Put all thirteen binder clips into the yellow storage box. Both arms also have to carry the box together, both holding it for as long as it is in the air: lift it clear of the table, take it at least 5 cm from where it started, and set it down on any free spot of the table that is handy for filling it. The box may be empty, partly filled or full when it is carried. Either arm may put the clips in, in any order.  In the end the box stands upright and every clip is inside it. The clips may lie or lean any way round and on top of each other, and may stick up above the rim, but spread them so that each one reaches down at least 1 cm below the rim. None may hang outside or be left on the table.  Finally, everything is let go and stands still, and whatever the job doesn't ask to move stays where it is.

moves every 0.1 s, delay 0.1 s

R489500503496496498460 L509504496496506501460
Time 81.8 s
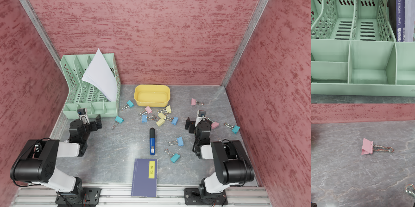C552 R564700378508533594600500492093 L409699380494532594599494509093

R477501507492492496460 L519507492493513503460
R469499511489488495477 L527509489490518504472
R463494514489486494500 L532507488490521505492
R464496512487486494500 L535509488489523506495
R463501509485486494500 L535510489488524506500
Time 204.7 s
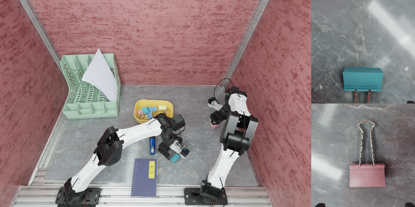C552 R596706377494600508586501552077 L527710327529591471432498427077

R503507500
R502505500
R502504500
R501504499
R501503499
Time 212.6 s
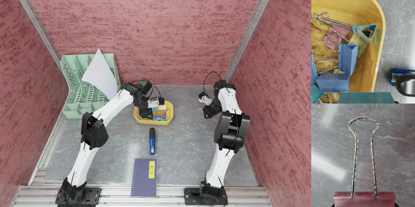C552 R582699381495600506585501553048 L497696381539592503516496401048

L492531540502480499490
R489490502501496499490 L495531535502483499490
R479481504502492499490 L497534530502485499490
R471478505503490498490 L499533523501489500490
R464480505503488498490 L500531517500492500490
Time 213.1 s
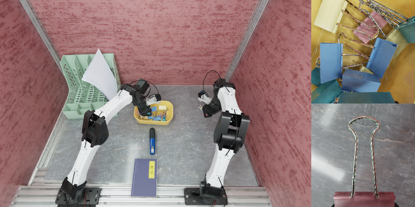C552 R580697383496600508584499555048 L494704390537592511534497406048

R463483503502489498490 L501523514501495500490
R465482503503490498490 L500518512501496499490
R467483504503490498490 L500515511501497500490
R467486504503490497490 L499514510500497500490
R467488505503490497490 L499513510501497500514
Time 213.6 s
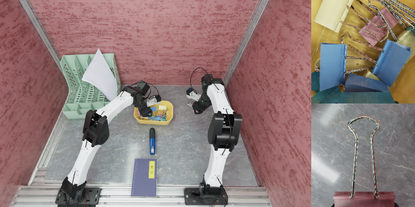C552 R565692386494599510574497567048 L494707392537592512537497407048

R467491505503490497490 L499513510501497500513
R467495506502490497490 L500498510503497498510
R468499506502491497490 L500482508504498497500
R470503506501491497490 L491471500504498498500
R473504505501492497490 L482461493503498498500
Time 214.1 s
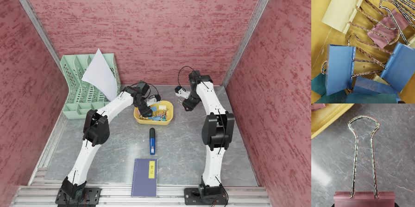C552 R550689389494599514564493576048 L494709394537592514539498408060

R479503506502493497490 L477456490503498498500
R474505508503492496490 L471451488504497498500
R468508510503490496490 L467454485503496499500
R460511513504488496490 L463461480502496500500
R469509511504490497490 L473470485502497500500
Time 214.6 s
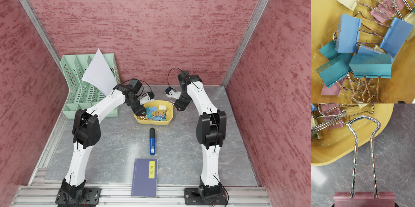C552 R538691391494599514555491583048 L483700390536592515544498410060

R473514511504491497490 L471474484502497500500
R475518512505490497490 L468476483502496500500
R471524515506489497490 L462477479501495500500
R475520512505490498490 L471475486504497499500
R480523510505491498490 L474474489505497499500
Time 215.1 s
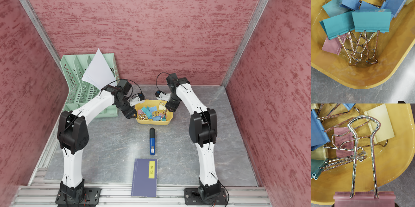C552 R526698395493598517543488590048 L469697383533593514551496414060

R486527510504491497490 L475478488504498499500
R490531508504491497490 L471481484503498500500
R490534507503492497490 L468481483503498500500
R493529504502494498490 L468481483503498500500
R495522505503496498490 L469482482503498500500
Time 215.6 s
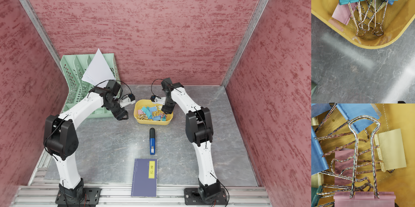C552 R521707398492598520534484593048 L457694378531594516556496418060

R498521500501498498490 L469484482503498501500
R499520496499498497490 L468485481503498501500
R501518493497499497490 L468486480502498501500
R501517490495499496490 L467487480502498501500
R501517488495499496514 L467488479502499501500
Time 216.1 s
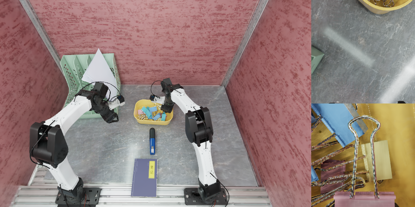C552 R520708401491596526532478592048 L444691373529594519562496422060

R501517489495499496513 L468490477501499501500
R504503485495499497510 L470490477500499501500
R506490476492499497500 L473491477
R511477471492498498500 L479492480500501501500
R516464467493498498500 L485492481
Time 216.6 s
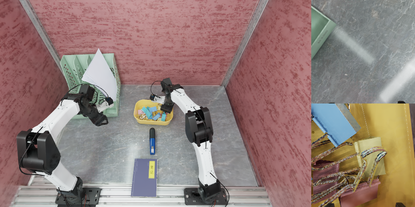C552 R521708401492596526532477592060 L431691368526594521567498426060

R516454472496499499500 L491492484500502500500
R517439483503500502500 L493492485
R518432490507501503500 L494493486
R517433492508501504500 L494493486
R515445497508501504500 L497492487501503499500
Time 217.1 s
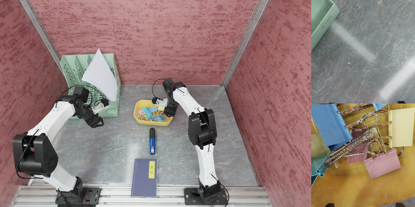C552 R525701389496599514529487595060 L426691365525595520568498427060

R514451499508501504500 L499492488501503499500
R512455500508501504500 L501491489501503499500
R511454500509501504500 L501492489501503499500
R511453502510501504500 L501492489500503499500
R510454503510501504500 L501492489500503498500
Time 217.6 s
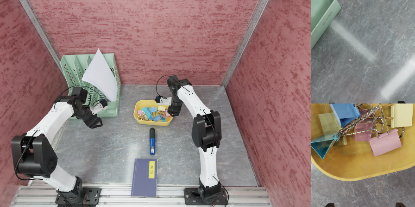C552 R530694385497599513529489595060 L425691365524595520568498427060

R508457504510501504500 L501492490501502498500
R506462506510501504500 L502491491
R507465505510501504500 L503493492
R509465505510501505500 L503496495
R511466504510502505500 L502500497
